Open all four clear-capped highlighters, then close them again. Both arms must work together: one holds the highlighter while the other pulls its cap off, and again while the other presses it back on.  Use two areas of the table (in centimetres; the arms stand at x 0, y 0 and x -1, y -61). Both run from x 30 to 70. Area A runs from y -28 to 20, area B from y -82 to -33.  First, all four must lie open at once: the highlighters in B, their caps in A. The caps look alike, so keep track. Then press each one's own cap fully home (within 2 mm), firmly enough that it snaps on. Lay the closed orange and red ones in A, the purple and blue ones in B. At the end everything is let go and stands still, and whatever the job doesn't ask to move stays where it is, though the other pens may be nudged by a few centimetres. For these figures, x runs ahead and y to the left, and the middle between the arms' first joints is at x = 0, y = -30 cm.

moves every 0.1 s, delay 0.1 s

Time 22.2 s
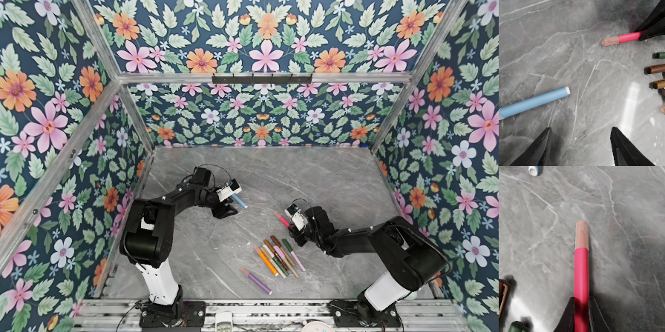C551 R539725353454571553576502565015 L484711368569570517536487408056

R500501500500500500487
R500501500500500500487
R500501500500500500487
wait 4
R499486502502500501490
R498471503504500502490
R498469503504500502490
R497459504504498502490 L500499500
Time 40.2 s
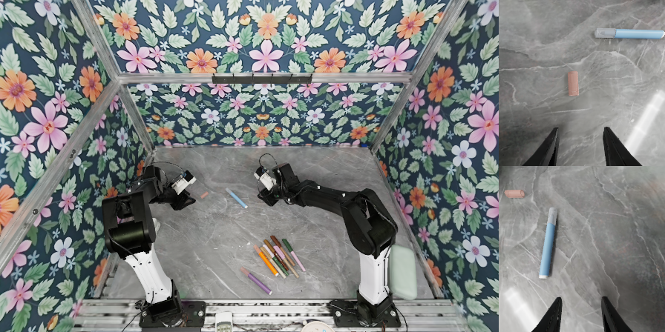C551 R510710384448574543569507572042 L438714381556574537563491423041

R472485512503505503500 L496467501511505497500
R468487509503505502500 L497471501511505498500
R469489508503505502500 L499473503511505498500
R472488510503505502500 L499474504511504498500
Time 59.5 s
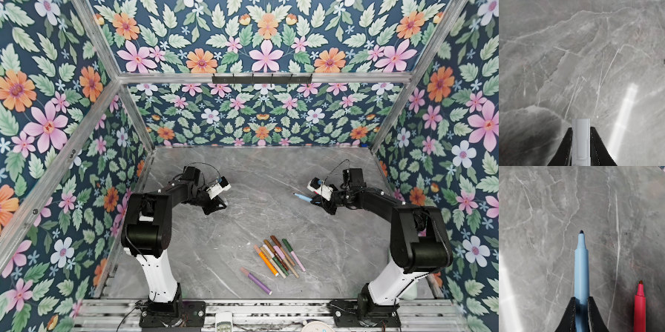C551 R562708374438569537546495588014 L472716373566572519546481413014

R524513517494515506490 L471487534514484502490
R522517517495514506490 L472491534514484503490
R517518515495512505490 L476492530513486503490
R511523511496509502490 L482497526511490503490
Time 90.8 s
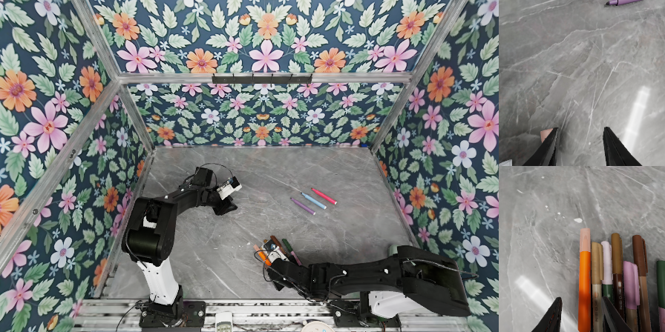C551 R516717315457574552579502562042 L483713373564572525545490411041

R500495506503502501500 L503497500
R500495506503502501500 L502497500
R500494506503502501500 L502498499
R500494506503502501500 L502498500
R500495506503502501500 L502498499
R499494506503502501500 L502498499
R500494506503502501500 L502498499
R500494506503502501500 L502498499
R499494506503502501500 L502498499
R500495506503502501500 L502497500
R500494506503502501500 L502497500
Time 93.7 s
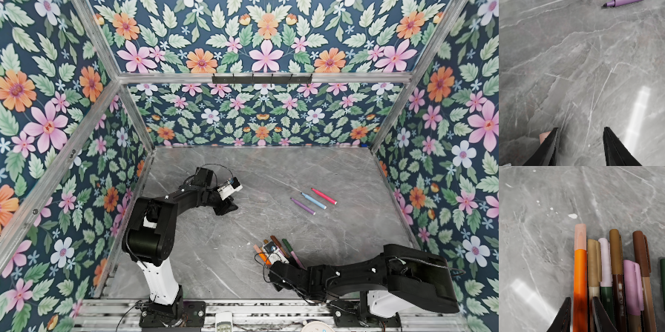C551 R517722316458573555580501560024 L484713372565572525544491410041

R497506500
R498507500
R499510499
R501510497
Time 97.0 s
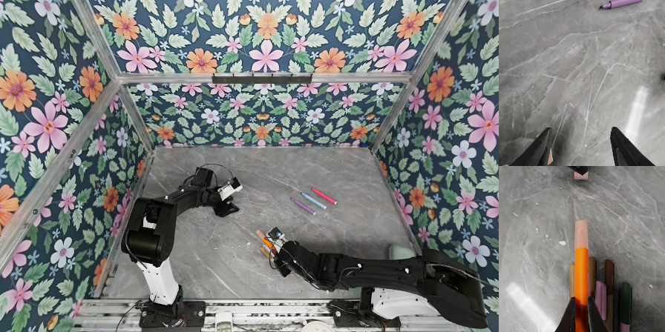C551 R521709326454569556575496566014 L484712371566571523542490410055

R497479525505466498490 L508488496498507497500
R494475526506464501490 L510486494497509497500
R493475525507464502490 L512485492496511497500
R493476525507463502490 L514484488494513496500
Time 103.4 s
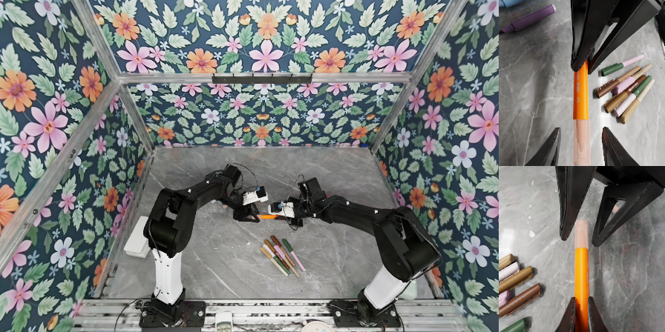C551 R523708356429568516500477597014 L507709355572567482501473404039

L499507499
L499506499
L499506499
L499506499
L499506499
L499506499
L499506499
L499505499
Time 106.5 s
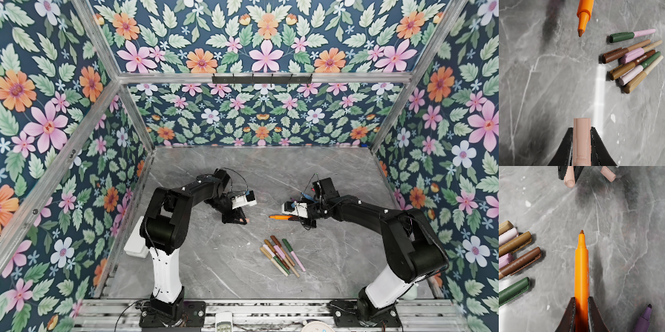C551 R537712357433573518507483598014 L494716354565574482511467406014

R515498514492522502490 L489485528513478497490
R514497516492524503490 L490485533514477497490
R514496518493525504490 L490486535514476497490
R514496520493525505490 L490486537515475498490
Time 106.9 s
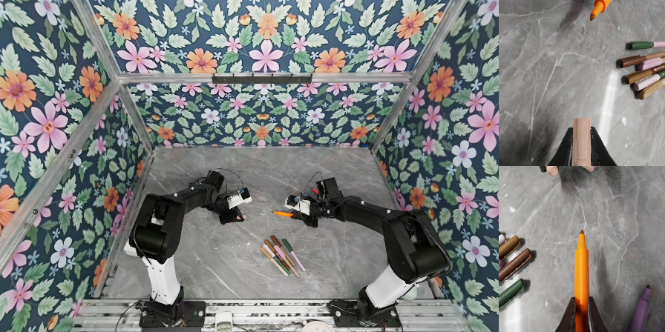C551 R540712359435572523525492596014 L491715358567574499528474407014

R514496520494525505490 L489487537516475499490
R513498521495526506490 L488486538517475499490
R512504521496526505490 L489491539518475500490
R512508522496527505490 L490495539518475501490
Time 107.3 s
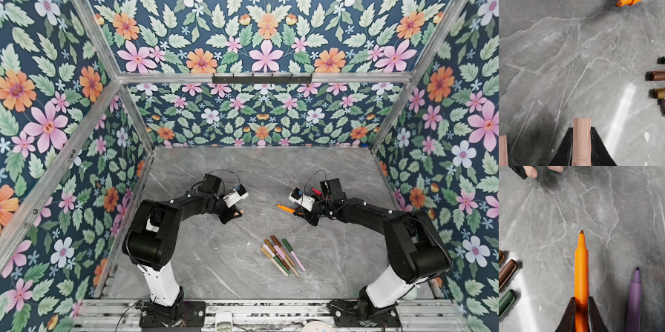C551 R543713363437571531545501589014 L489717364564575520548482414014

R509514520499521503490 L494501533516480501490
R506518517500515501490 L498502528514487501490
R504521513501510499490 L501503522512492500490
R503520511501507498490 L501506517510494501490
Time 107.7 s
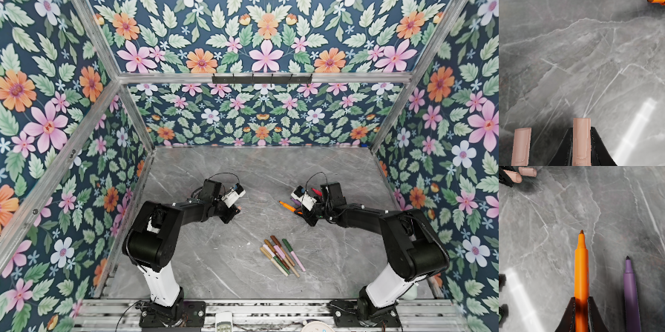C551 R545716366440570539559506580014 L487720370556574537562492422014

R503515510502506498490 L500507512508496501490
R501513509503505497490 L501504511507497500490
R500512507502504497490 L501502511507498500490
R500513506502503497490 L501502510507498500490
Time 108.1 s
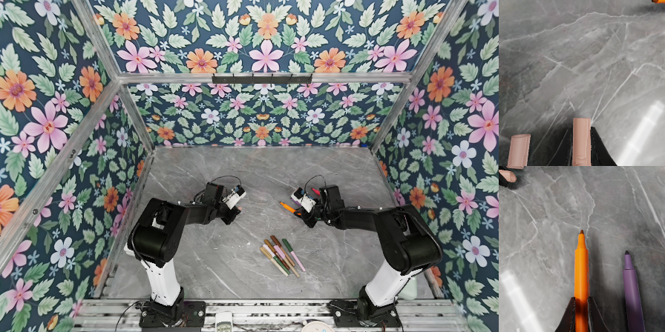C551 R545720367442570542562505578014 L487724371554574540564495423014

R501514506501503497490 L502503508506498500490
R502514505501503497490 L502503507506498500490
R502511505501503497490 L501499507506498499490
R501507505501503498490 L499499506505499499490
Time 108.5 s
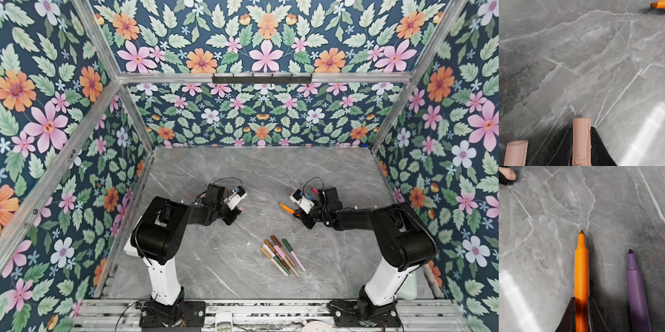C551 R545723367443570542563504578014 L487726372553573542564497424014

R501505505501503498490 L499499505504499500490
R501505504501502498490 L499499505503499500490
R502506504501502498490 L498499504503499500490
R502506504500502498490 L498499504503499500490
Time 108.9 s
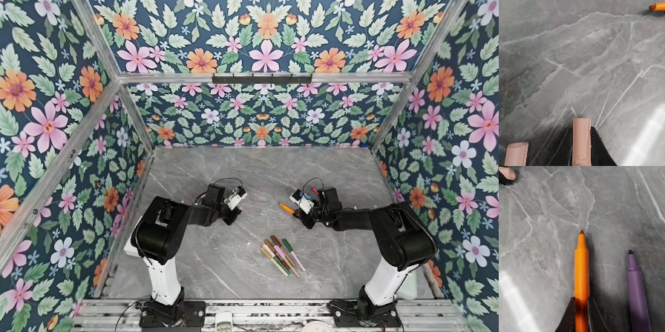C551 R545723367443570543563504578014 L488726372554573543565497424014

R502506503500502498490 L499499504503499500490
R502506503500502498490 L498499504503499500490
R502506503500502498490 L498499504503499500490
R502506503500502498490 L498499504503499500490
R502506503500502498490 L498499504503499500490
R502505503500502498490 L499499504503499500490
R501503503 L499499504503499500490
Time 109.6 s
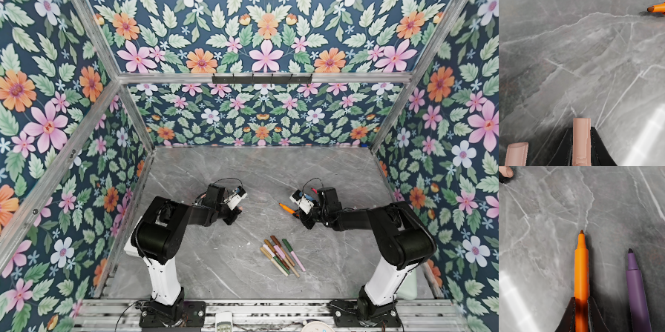C551 R545724367444571543563504577014 L488726372554573543565498424014

R500501503 L499499503
R500500502 L499499503
R500500502 L499499502
L499499502
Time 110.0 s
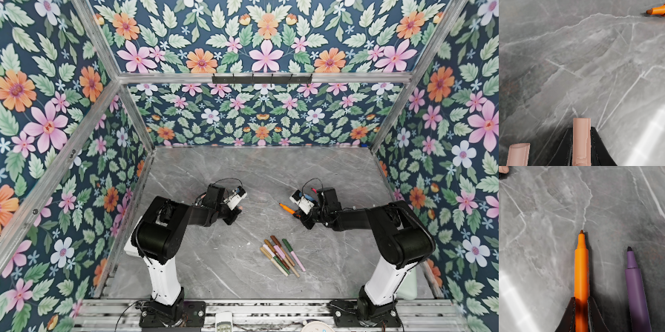C551 R546725368445571543564503577014 L488726373553572544565498424014

L499499502
L499499502
L499499502
L499499502
L499499502
L499499502
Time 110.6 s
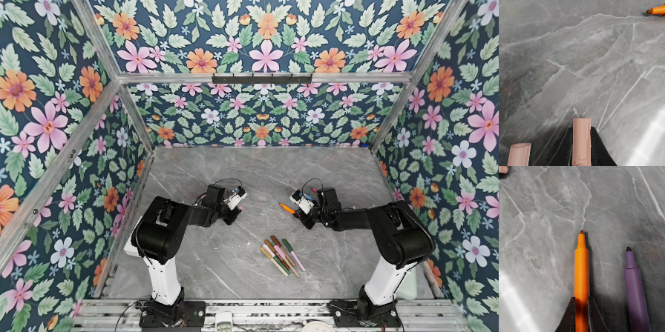C551 R546725368445571544564503577014 L487726373553572545565499424014

hold
hold
R499499500500500500529 L501499500500500499529
R499499501500500500529 L501499500500500499529
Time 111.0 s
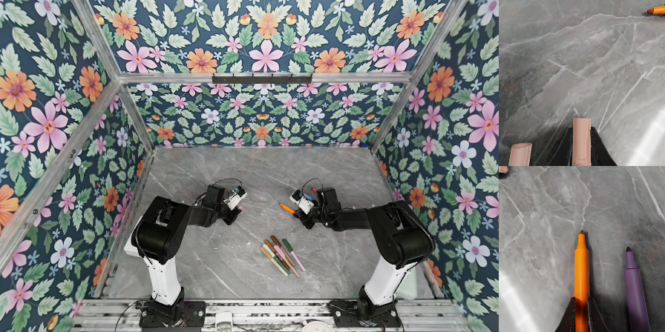C551 R546725368445571544564503577017 L487726373553572545565499424017

R500500500500500500523 L501499500500500500523
R500499501
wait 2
R499483503503500501500 L501483502502500499500
R499466504505500501500 L501465504504500498500
R500454504504500501500 L500453503504500498500
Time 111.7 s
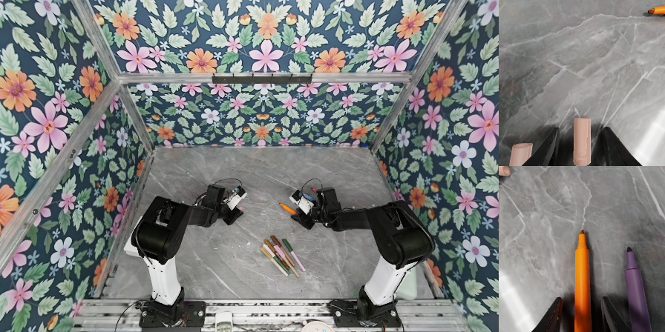C551 R545725368445571544564503577042 L487726373553572545565499424041

R501444504504500501500 L500443504504500498500
R510450507501500502500 L493447508502500498500
R520463505497500502500 L484457508499501498500
R530481505495500502500 L471474509496501497500
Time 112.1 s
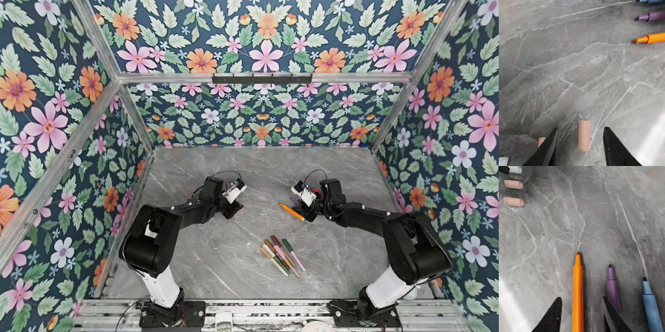C551 R546710371444568548565500576042 L487713375554570548566501425041

R532490504495498503500 L468485507495502496500
R523492502497496503500 L476488504497503496500
R513500501498494503500 L488496502499505497500
R505507500499494502500 L496503501499506498500
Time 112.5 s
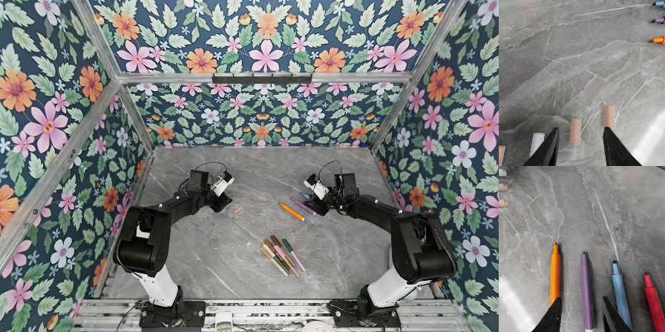C551 R557708374446569548569504573042 L476710379553571547569497427041

R503512499499494501500 L498507503500505499500
R502509500500495501500 L497507504500504499500
R503504501501496501500 L498500505502503498500
R500502501502496501500 L500497505503503498500
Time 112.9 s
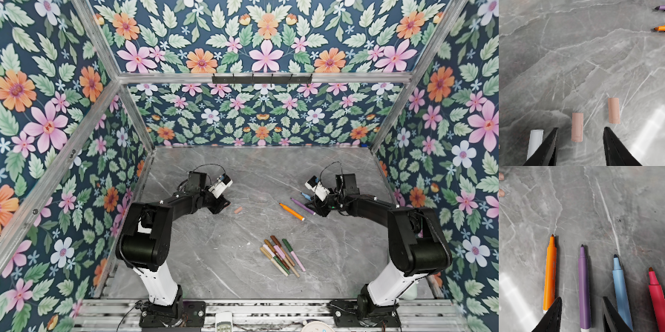C551 R559713374445571544567506574042 L474714378553573544567496426041

R498502501503496501500 L503497505503503498500
R497503500502497501500 L504501503503503499500
R497506499502497501500 L504503502502503499500
R497508497 L504504501502502499500
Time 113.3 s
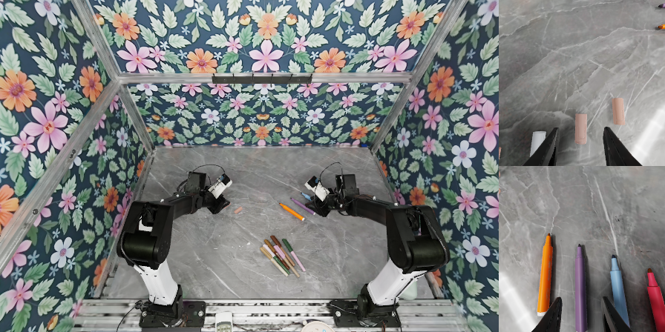C551 R559714375445571545566504575042 L474715379553572544566497425041

R498507496 L504503500
R498504496 L503502499
R498501496 L502500500
R498501496 L502499499
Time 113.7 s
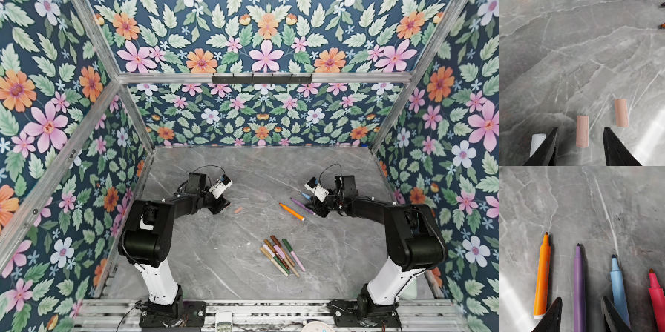C551 R559715376445570545566504575042 L474716380553571545566498425041

R498502495 L502499499
R498502495 L502500498
R499502495 L502499498
R499502495 L502500498
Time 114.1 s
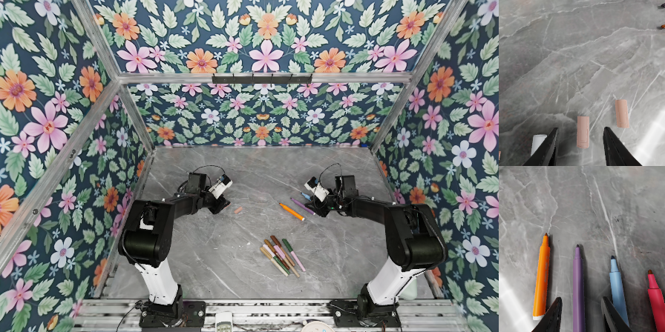C551 R559715376445570546566503575042 L474716380554571545566498425041

R498502494 L502500498
R498502494 L502500498
R498502494 L502499498
R498502494 L502499499
R498502494 L502499499
R498501495 L502499499
R498500497 L502499499
R499499498 L502499499
L502499499
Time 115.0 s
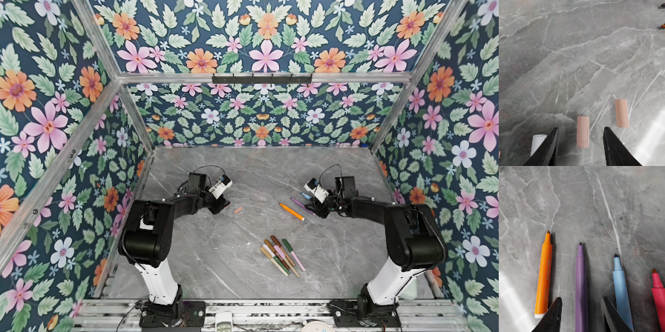C551 R559716375444570545565504576042 L474716380554571545566498425041

L502499499
L502499499
hold
hold
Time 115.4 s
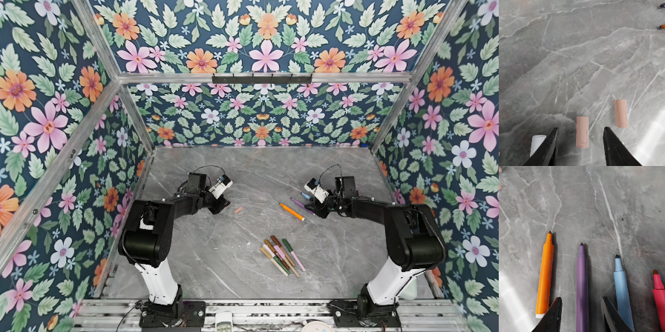C551 R559716375444570544565504576042 L474716380554571545566498425041

hold
hold
R500505501500499499500 L500506500
R500511501 L501511500500501501500
R500516502 L501517500
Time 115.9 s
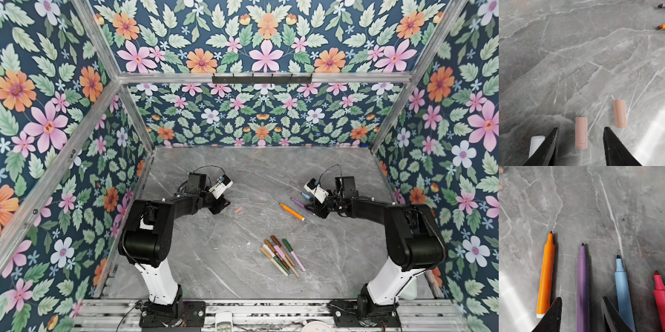C551 R558716374443570544564504577042 L474717380555571545565498424041

R500518502 L501518499
R500516503500500499500 L501515499
R500511504 L501511501
R500508505 L502507502
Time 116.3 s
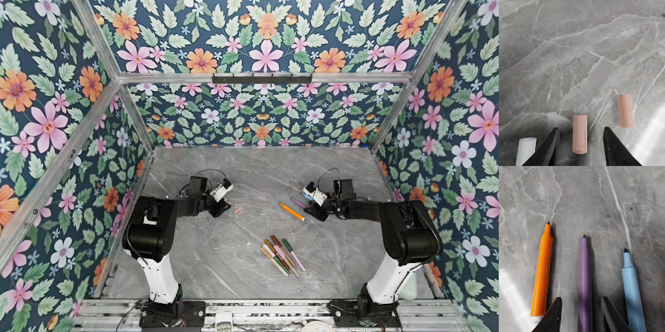C551 R558721374443571542564505577042 L474722379554572543565497424041

R501508504 L502507502
R500510504 L502508501501500501500
R500511503502500498500 L501510500
R500509503 L500508500
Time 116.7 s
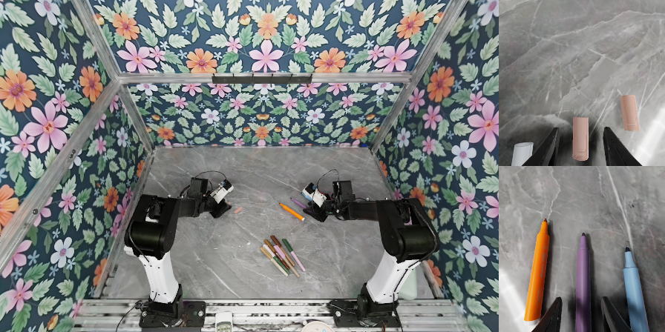C551 R558723374443571542564505577042 L475724379555571544565497424041

R501505503 L500505500
R501503504 L500502501
R500502504
R500503503
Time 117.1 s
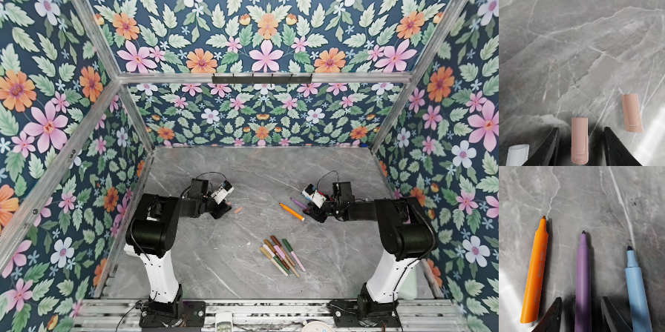C551 R558725374443570543563504577042 L475725379555571544564497424041

R501503503
R501503503 L499502500
R501503503 L499502500
R501503503 L498502500
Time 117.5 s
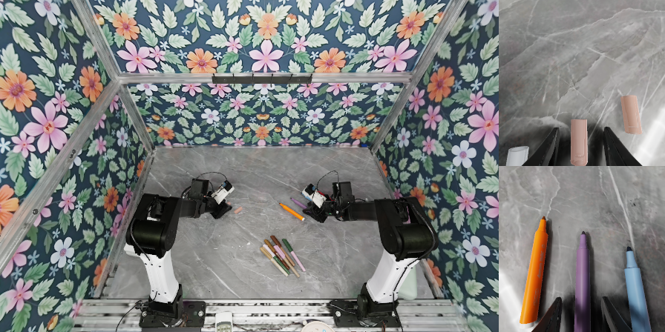C551 R558724374443570543563504577042 L475725379555571544564498423041

R501503503 L498502500
R501503502 L498502500
R500501503 L498502500
R500500502 L498502500
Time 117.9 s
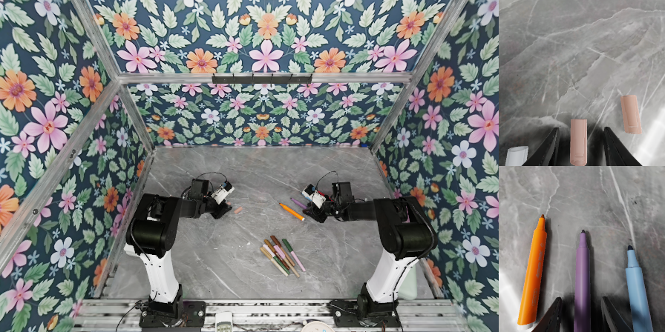C551 R558725374444571543563504577042 L475725379555571544564498423041

R501500502 L498502500
R501500502 L498502500
R501500502
R501500502
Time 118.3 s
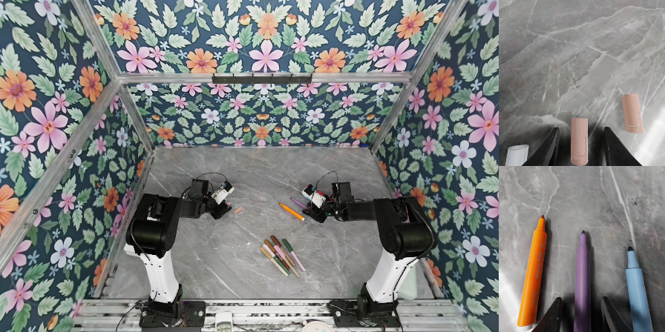C551 R558725374444571543563503578042 L475726379554571544565498424041

R501500502
R501500502
hold
hold
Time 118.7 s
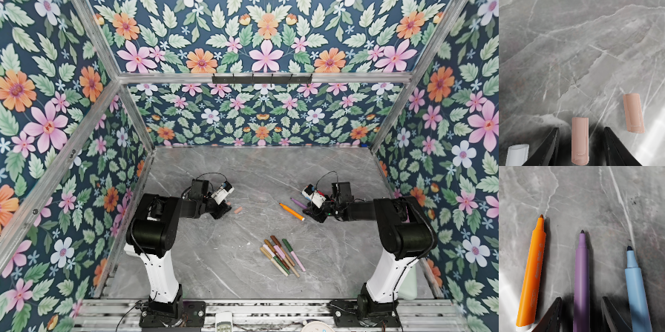C551 R558725374444571543563503577042 L475726379554572544565498424041

hold
hold
R500499501500500500460 L500500500500500500460
R500499501500500501460 L500500500500500500460
